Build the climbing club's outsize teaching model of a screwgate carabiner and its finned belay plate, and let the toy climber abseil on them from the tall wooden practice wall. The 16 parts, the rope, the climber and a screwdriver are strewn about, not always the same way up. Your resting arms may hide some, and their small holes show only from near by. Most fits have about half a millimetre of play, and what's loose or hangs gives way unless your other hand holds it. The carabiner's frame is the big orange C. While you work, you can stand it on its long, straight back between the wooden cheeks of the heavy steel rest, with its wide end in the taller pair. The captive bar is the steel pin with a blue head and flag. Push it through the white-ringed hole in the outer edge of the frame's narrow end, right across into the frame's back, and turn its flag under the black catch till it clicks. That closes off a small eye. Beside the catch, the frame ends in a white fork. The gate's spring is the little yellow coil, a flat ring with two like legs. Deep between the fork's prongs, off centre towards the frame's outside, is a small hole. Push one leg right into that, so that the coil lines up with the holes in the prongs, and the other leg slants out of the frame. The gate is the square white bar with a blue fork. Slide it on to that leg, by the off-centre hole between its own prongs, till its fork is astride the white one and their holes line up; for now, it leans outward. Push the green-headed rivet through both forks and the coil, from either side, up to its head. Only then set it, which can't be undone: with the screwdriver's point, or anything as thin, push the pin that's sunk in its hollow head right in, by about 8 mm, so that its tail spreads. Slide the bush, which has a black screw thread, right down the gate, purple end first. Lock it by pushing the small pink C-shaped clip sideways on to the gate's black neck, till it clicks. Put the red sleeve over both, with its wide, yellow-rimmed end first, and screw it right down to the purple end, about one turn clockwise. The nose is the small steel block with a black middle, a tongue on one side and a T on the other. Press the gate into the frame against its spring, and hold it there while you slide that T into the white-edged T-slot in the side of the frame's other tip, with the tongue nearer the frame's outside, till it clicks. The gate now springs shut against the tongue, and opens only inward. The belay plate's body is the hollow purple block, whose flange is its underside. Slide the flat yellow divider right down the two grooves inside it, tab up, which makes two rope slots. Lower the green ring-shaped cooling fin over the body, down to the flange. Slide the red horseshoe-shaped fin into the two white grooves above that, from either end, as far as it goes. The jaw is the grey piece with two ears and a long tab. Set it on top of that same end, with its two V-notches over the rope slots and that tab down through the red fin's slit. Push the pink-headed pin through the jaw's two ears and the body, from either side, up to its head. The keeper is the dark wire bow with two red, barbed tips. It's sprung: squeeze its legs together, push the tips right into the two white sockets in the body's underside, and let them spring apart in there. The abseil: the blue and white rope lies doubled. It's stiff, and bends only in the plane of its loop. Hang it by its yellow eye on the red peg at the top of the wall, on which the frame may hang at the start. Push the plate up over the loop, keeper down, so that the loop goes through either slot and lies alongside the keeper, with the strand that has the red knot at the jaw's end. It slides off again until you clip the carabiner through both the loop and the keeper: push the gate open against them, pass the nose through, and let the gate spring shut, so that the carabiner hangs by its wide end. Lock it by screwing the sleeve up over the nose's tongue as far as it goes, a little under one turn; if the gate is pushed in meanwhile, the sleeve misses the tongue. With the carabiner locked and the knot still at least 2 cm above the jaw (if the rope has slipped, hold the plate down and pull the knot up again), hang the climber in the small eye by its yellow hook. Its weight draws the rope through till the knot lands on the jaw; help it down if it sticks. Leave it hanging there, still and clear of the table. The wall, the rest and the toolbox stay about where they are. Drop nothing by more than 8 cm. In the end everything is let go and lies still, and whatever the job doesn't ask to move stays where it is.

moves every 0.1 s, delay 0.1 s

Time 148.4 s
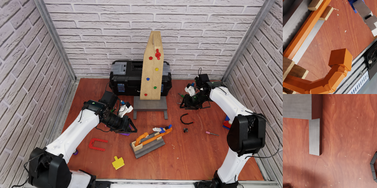C551 R562690382461590519592539506034 L492674335571570494567430473035

R517508535517482497500 L495495500526505498500
R513506530514485498500 L495497500522504499500
R516509531515484496500 L497496501524505498500
R518509534516482495500 L500496503527506498500
R514506530514485496500 L500498503522505499500
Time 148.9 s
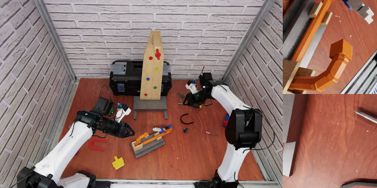C551 R569694392462589525591532527034 L490674333573569507564437456035

R518508532515484495500 L502497503524505498500
R519510534516483494500 L503496506526505498500
R515507529514485495500 L502498505522505498500
R518509532514485494500 L502495507522505498500
R520510534515483493500 L503495509524504498500
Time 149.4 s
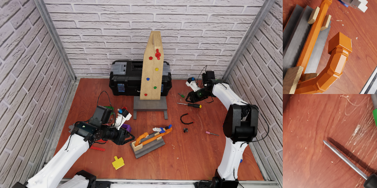C551 R576699403463588531587520546034 L490677330574565516560446440035

R516507530513486494500 L503497507520504499500
R518509529513486493500 L503495506520504499500
R517509526512486493500 L503493509519503498500
R517508528512486493500 L502495507518503498500
R514507521509490495500 L502494507515502498500
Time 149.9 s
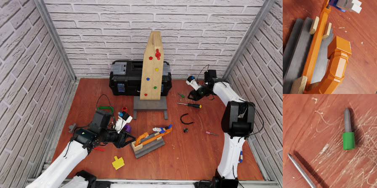C551 R582702412465586537579506561034 L491678330576561522556455430035

R509504512506494497500 L503494507517502498500
R504502506504496498500 L503495506519503498500
R503500505503498499500 L503497505520503498500
R503501505503498500500 L503496506521503498500
R503500505 L504495507522503498500
